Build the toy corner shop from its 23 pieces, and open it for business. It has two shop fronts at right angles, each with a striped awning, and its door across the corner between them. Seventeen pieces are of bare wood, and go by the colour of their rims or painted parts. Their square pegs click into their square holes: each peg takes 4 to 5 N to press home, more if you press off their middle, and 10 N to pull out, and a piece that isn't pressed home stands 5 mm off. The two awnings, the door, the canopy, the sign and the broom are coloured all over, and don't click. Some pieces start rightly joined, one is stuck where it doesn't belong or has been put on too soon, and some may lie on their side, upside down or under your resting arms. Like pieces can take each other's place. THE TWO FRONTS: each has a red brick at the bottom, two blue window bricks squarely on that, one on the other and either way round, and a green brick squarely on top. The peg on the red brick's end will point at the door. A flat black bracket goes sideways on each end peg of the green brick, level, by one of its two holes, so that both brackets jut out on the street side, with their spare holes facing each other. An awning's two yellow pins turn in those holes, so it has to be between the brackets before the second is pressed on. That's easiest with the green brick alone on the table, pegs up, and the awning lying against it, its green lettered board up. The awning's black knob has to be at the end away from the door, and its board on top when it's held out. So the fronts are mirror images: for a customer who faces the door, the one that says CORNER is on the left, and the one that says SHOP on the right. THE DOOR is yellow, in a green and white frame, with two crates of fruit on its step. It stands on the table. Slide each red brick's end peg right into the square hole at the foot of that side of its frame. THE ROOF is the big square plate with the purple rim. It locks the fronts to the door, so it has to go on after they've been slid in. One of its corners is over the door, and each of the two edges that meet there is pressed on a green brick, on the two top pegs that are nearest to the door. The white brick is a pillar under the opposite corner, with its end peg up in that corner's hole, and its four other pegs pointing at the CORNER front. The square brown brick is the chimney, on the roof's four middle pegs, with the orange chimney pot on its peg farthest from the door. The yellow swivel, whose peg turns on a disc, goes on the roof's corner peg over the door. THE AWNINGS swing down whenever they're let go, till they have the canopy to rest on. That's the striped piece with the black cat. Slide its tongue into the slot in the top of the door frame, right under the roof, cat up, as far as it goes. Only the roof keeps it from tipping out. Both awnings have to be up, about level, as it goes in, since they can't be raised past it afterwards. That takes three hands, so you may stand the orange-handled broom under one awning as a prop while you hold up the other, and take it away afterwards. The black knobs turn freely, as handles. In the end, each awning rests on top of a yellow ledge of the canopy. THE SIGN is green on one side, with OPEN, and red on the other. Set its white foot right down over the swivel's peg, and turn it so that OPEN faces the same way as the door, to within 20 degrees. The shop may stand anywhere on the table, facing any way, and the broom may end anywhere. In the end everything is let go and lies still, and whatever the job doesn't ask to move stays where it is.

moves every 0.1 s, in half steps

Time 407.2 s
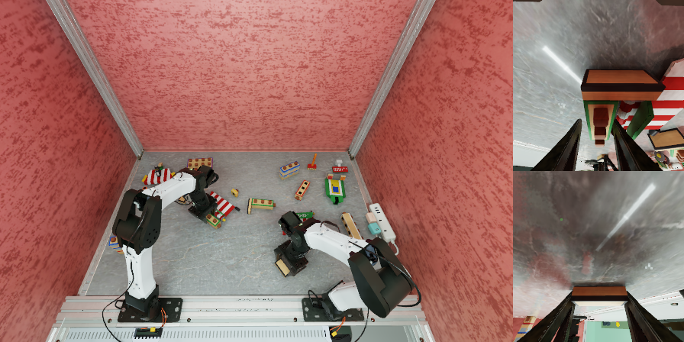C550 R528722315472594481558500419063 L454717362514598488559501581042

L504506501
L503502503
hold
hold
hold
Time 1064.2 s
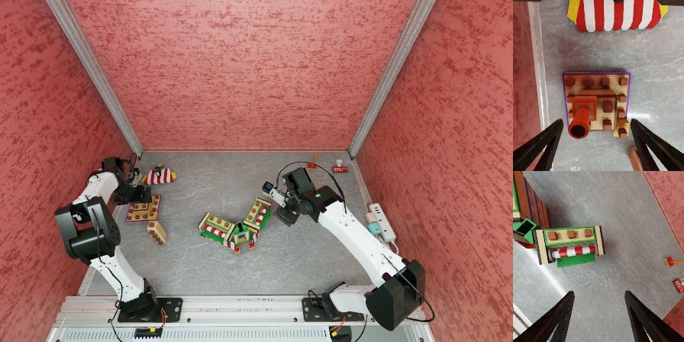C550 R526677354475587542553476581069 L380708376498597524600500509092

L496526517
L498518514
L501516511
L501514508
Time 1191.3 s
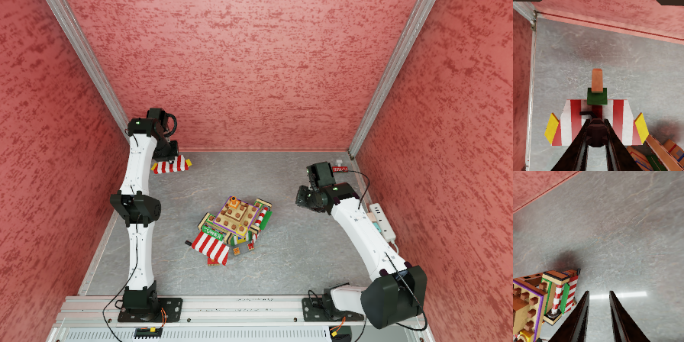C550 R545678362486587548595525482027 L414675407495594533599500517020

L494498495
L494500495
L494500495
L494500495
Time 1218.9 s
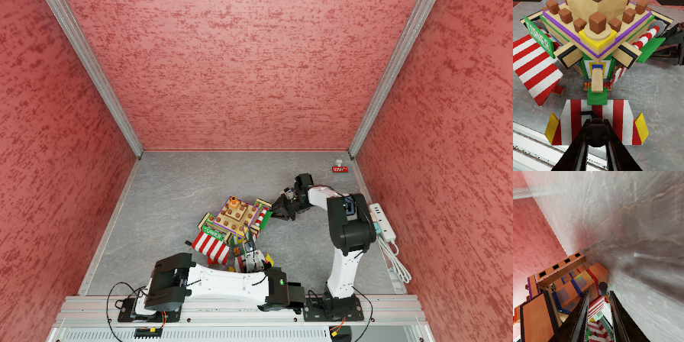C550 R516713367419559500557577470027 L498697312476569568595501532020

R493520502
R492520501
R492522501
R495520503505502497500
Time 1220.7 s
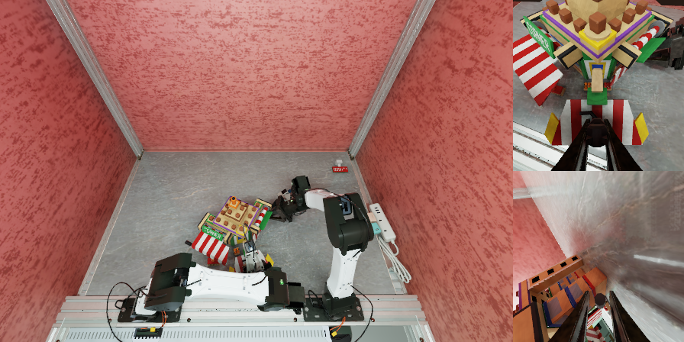C550 R514716367420560501557577471027 L498697312476569568595501532020

hold
hold
R502500501501500498472
R502500501500500500472
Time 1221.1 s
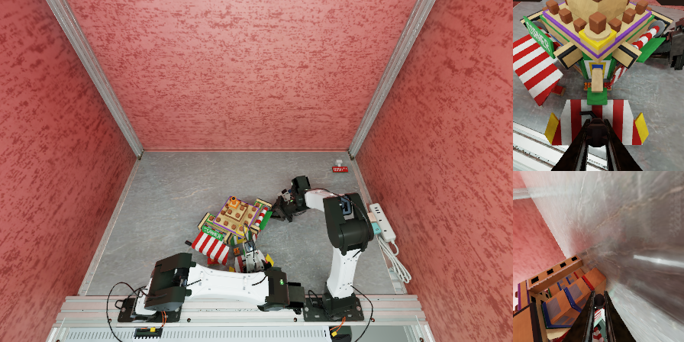C550 R514716367420560501557577471012 L498697312476569568595501532020

R502500501500500500489
R502500501500500500489
R502500501500500500489
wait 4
R512498495
R525496489
R534492481
R543486476
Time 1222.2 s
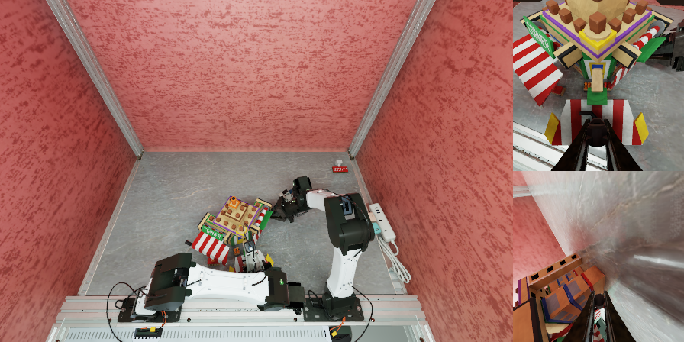C550 R516716366419559500556578472012 L498697312476569568595501532020

R549480476
R549476476
R546470476
R542464478
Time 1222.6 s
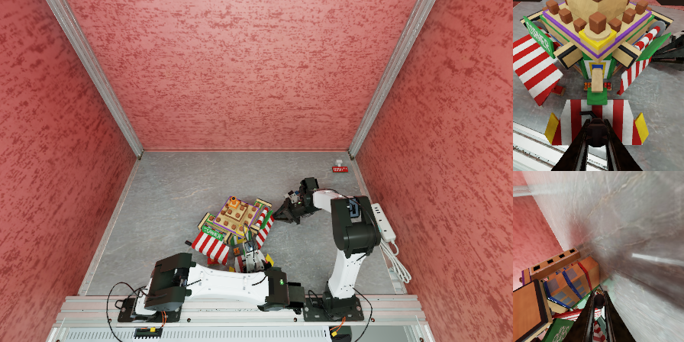C550 R522714363419559500557577472012 L498697312476569568595501532020

R541458479
R538454479
R533448483
R528444485
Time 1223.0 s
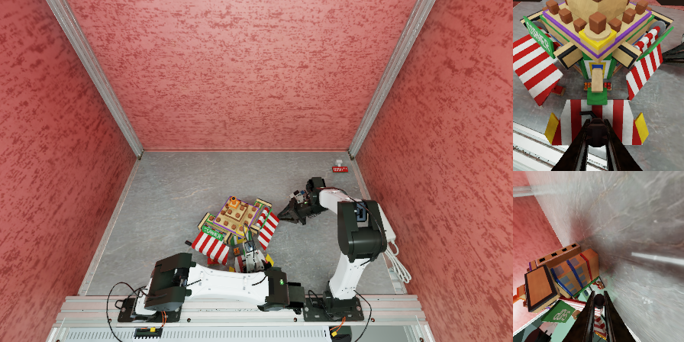C550 R526709361420560500557577472012 L498697312476569568595501532020

R525440489
R520436491
R516432493
R511430496
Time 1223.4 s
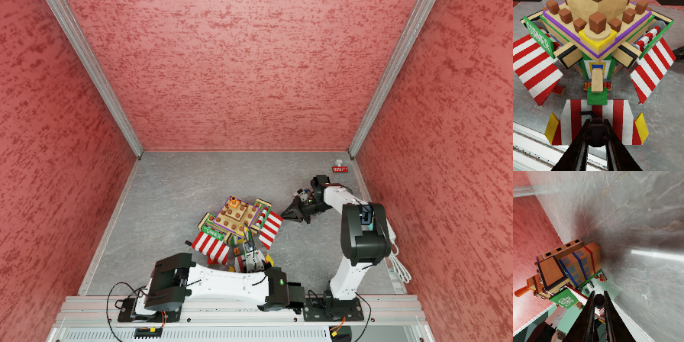C550 R529704359420560499558576470012 L498697312476569568595501532020

R506430499
R503434500
R502448501
R499456502506502502490
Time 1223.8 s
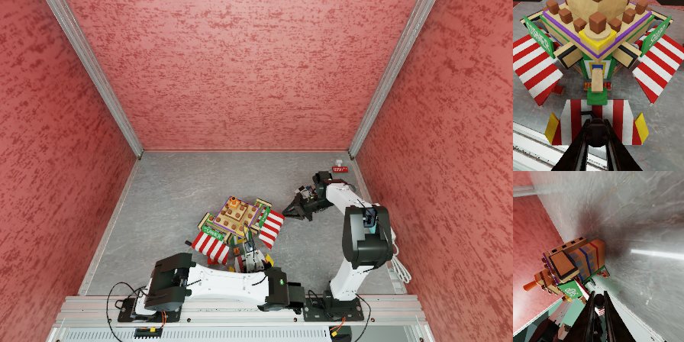C550 R530699359421561499558575470012 L498697312476569568595501532019

R499464502506502502490
R499464502506502502490
R499466502506502502490
R499466502506500502490
R499468502506500502490
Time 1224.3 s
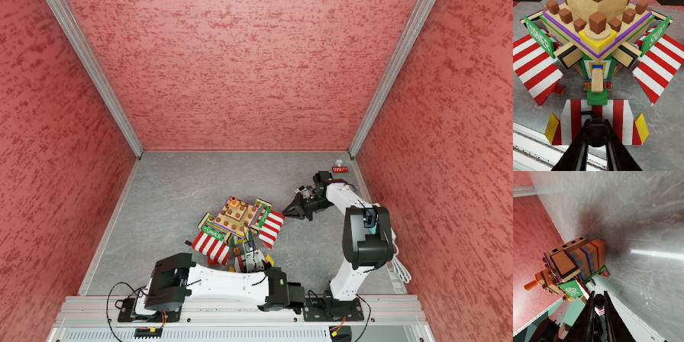C550 R530699359421561499558575470012 L498697312476569568595501532019

R497466503506500502490
R497468503506500502490
R497468503506502502490
R497470503507502504490
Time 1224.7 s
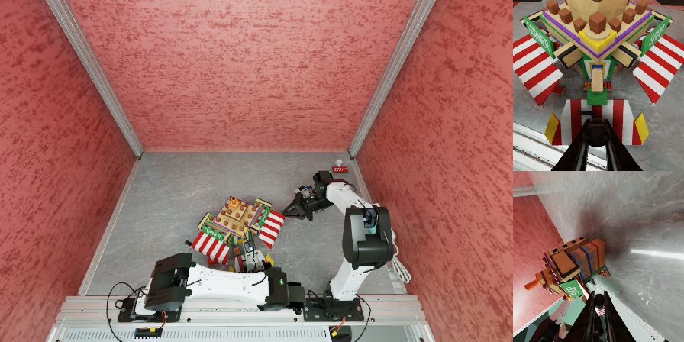C550 R530698359421561499558575470012 L498697312476569568595501532020

R499470504507502504490
R499470504507502504490
R497470503507500504490
R497470503507500504490
R497470503506502502490
R497470503506502502490
R497470503507500504490
R499470504507502504490 L500502503497500500490
R497470503507502504490 L499502504
R497470503507500504490 L499504510494498498490
R497470503506500502490 L499504510494498498490
R497470503506500502490 L497504516494500498490
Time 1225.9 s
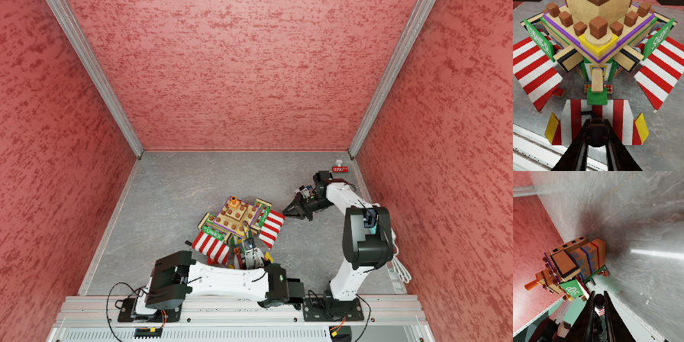C550 R530698359421561499558575470012 L497698315474569568594502534019

R497470503506502502490 L496504517495500496490
R497470503507502504490 L497502513495502496490
R499470504507502504490 L495500512495502496490
R497470503507502504490 L497496510497502495490
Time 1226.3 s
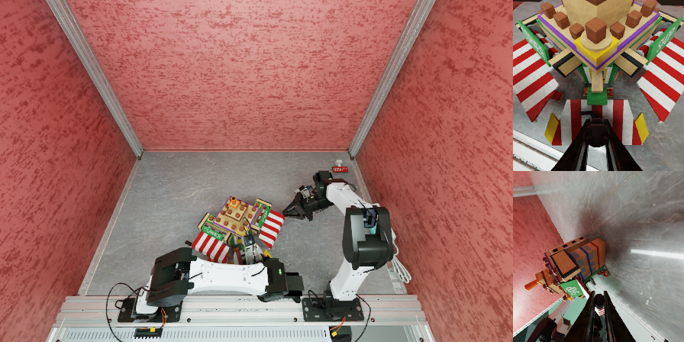C550 R530698359421561499558575470012 L496699317473569567594504534020

R497470503507500504490 L497494510498502493490
R497470503506500502490 L497490510498502493490
R497470503506502502490 L498488509496502492490
R497470503506502502490 L498484509498502490490
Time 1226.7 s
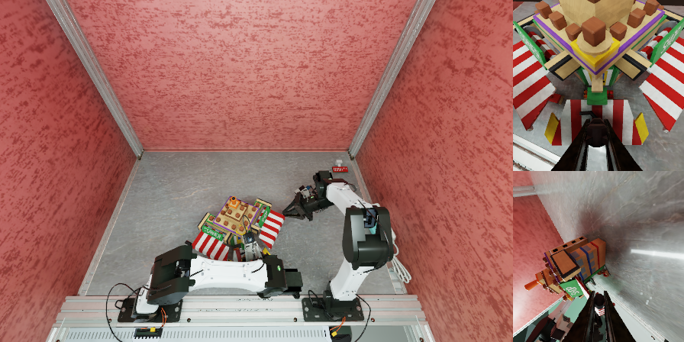C550 R530698359421561499558575470012 L496700319472570566594505534020

R500470503506502502490 L496484507499502492490
R500470503507502504490 L496484505499502492490
R497470503507500504490 L499486502499502492490
R497470503506500502490 L500486500499502492490
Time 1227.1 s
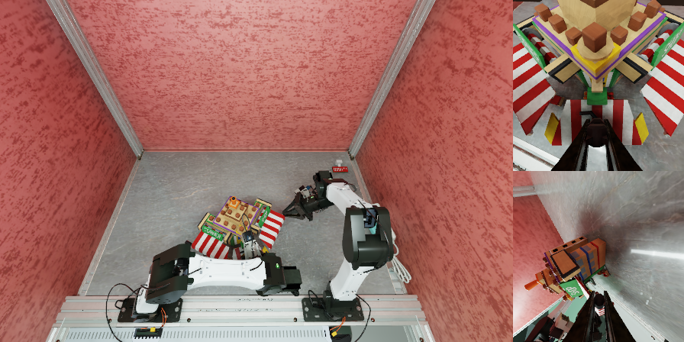C550 R530698359421561499558575470012 L495700320473570566594505534020

R497470503506502502490 L500484500499502492490
R497470503507502504490 L500484500499502492490
R499470504507502504490 L500484500499502492490
R497470503506502502490 L500484500499502492490
